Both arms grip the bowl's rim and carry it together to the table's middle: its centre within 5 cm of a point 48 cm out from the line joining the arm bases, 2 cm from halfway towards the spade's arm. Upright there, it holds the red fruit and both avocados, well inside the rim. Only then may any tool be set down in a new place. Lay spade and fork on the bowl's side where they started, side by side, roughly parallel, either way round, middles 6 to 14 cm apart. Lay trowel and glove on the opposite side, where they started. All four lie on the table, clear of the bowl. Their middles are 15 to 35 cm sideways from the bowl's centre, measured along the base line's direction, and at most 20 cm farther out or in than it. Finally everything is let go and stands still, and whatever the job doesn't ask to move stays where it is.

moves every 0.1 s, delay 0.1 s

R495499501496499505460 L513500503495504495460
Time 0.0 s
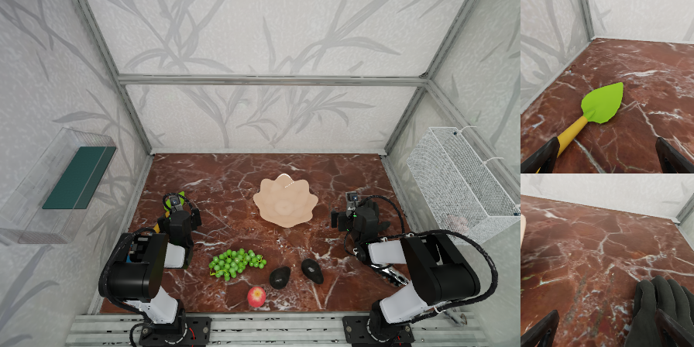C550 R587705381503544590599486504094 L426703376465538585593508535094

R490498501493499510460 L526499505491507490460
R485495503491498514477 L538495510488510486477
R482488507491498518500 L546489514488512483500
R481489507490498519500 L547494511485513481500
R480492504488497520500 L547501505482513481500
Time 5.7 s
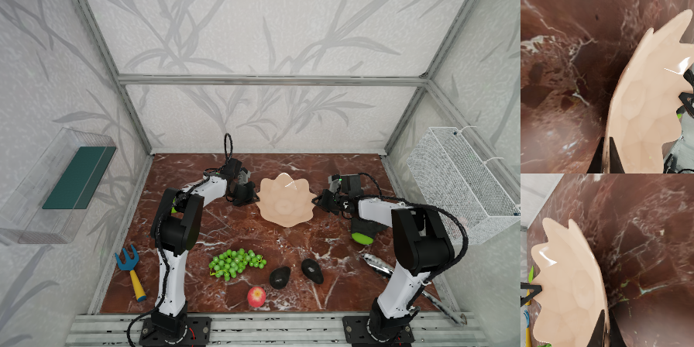C550 R556707390445566551574567494004 L502709392563575520577436497005

R501493500502499497497 L498491501
R501485500501499497497 L498483500
R501480499501499497497 L498478500
R501475499501499497497 L497473500
R501479497502499498497 L497476499
R501483496502498498497 L497480498
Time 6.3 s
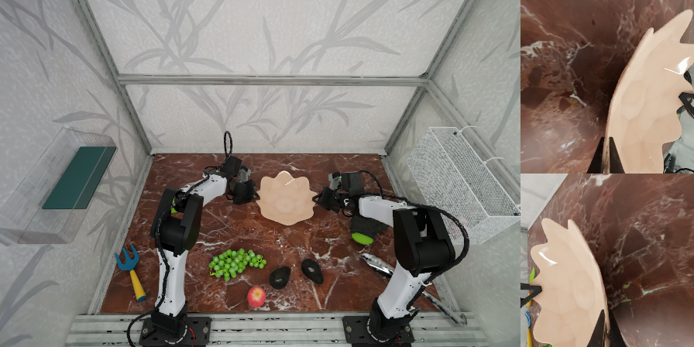C550 R557704391446566552574566493004 L502706393564575520576436497005

R500487496502498498497 L497484497
R500489496501498498497 L497486496
R500489496502498498497 L497486497
R500489496502498498497 L497486497
R500490497502498498497 L497487498
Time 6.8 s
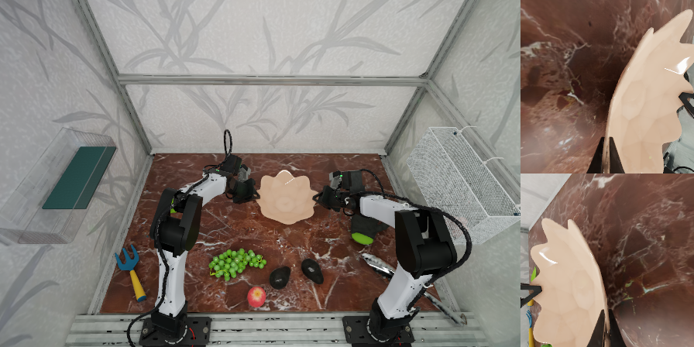C550 R557703391446566551574566493004 L502705393564575520576436497005

R500494498502498498497 L497491499
L497497500
R501503499 L498501500
R501504499 L498502500
R501504499 L498502500
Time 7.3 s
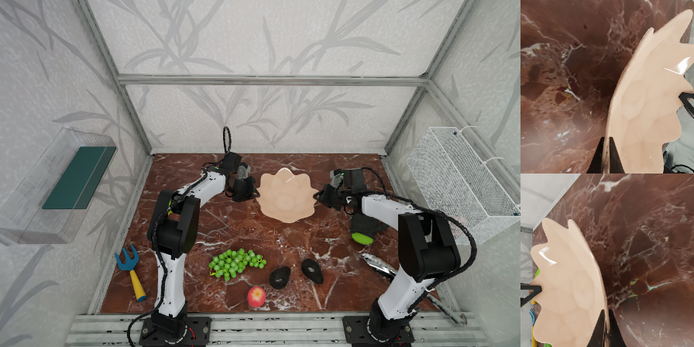C550 R557700390445565552574567494004 L502702392563575520577436497005

R501504499 L499502500
R501504500 L499502500
R501504500 L499502500
R501504500 L499502500
R501503500 L499502500
R501504500 L499502500
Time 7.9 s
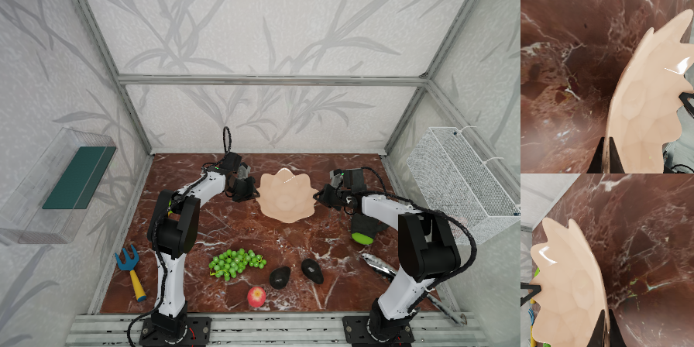C550 R557700390445565552575566495004 L502702392563575520577436497005

R501503500 L499502500
R501503500
R501503500
R501503500
R501503500
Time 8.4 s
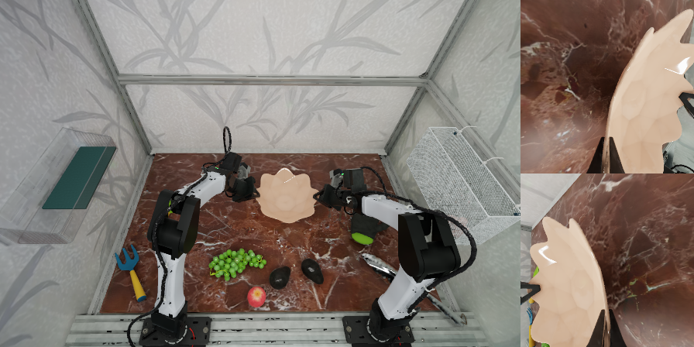C550 R557700390445566552575566496004 L502702392563575520577436497005

R501503499
R501503499
R488503507 L487501508
R475503515 L474502515
R463502523 L463501522
R460503526 L460503528
R463507524498504501496 L463509528500503498496
R472511516495505501496 L472514520498503497496
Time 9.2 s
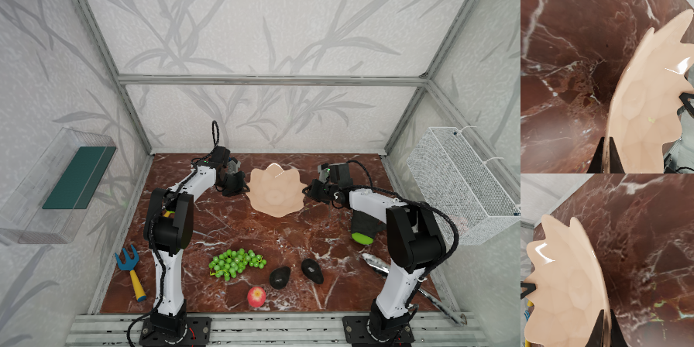C550 R545700398444564553576565502005 L491700398560576523579438498005

R480522510495504501496 L480524513497503497496
R487529506495504501496 L487532509498502497496
R493525503495504501496 L493527506498502497496
R497517502496504501495 L497520505499502496496
R500508501497504501495 L500512504500502496496
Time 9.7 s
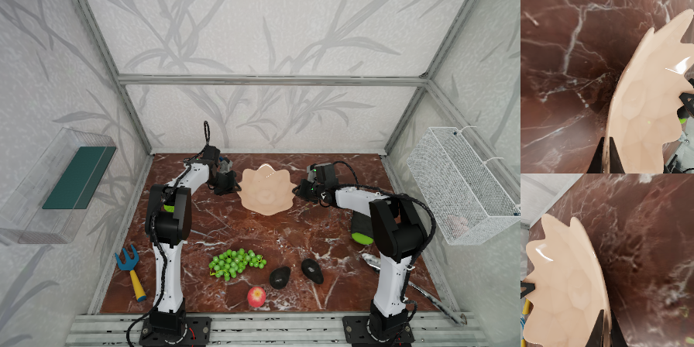C550 R538706402444565551576565500006 L483706402560577521579439499005

R501505501497504501495 L501509504501502496496
R501505501497504501495 L501509503500502496496
R501505501497504501495 L501509503500502496496
R501505500496504501540 L501508503500502496540
R501504500496503502540 L501506502500501497540
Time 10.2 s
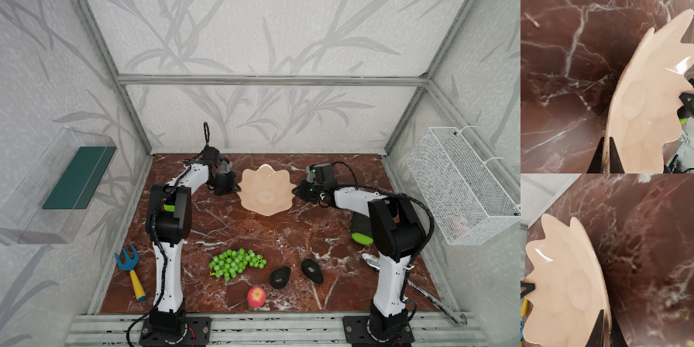C550 R538708402446566553578563500012 L483708403560577521579439498011

R500500499496503505528 L503501501500501497529
R496494499496503509500 L507498500501502496500
R495493499496502509500 L509498498500503496500
R494493499496502509500 L508499497500503496500
R494493499497501508500 L508499497499503497500
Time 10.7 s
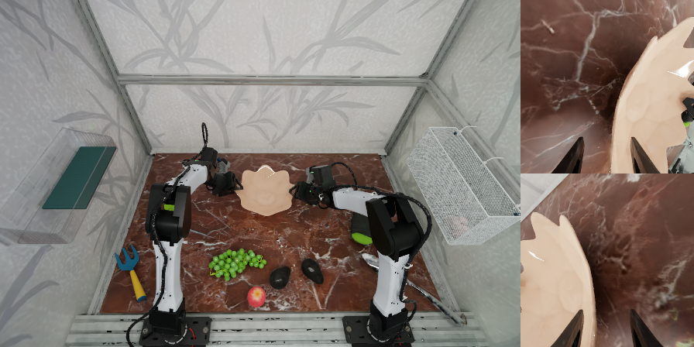C550 R539710402450569553580560499045 L481709404560577522579439499045

R495493499498501507500 L506498497500502498500
R503487495499501504500 L494487494
R511480490 L483476491
R516475486 L478469487
R518472478501498498500 L480465474501503503500
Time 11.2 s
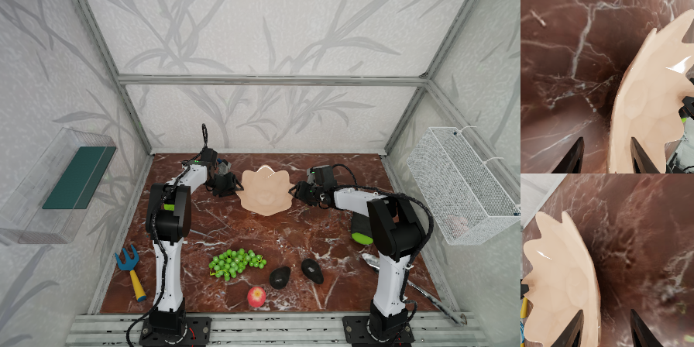C550 R539708400446567551576564495045 L481710403562576519578437499045

R516473473501494495500 L487462463502505506500
R514480471500492493500 L495465457502506507500
R511490466498490490500 L499477452501506509500
R509497462497489488500 L503490449500506511500
R508501460497489487500 L505497448499506511500
